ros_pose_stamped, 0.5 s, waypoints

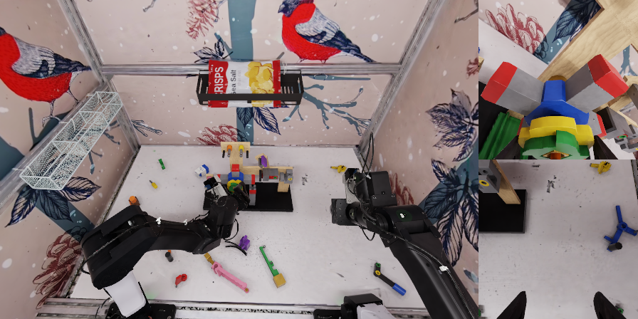R 249 -287 214, 60 0 -80, -1 -100 0, 59. L 368 36 152, 97 -16 -20, 0 -76 65, 63. Camera -120 -6 802, 70 4 -72, 3 -100 -2
right_pose: {position: {x: 0.2488, y: -0.2866, z: 0.2140}, orientation: {x: 0.949, y: -0.002, z: 0.317, w: 0.001}}
right_gripper: {position: 0.0588}
left_pose: {position: {x: 0.3683, y: 0.0364, z: 0.1518}, orientation: {x: 0.746, y: 0.211, z: 0.570, w: 0.272}}
left_gripper: {position: 0.0629}

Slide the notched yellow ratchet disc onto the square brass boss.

right_pose: {position: {x: 0.2487, y: -0.2865, z: 0.2141}, orientation: {x: 0.949, y: -0.002, z: 0.316, w: 0.001}}
right_gripper: {position: 0.0595}
left_pose: {position: {x: 0.3847, y: 0.0365, z: 0.1518}, orientation: {x: 0.745, y: 0.209, z: 0.571, w: 0.274}}
left_gripper: {position: 0.0519}
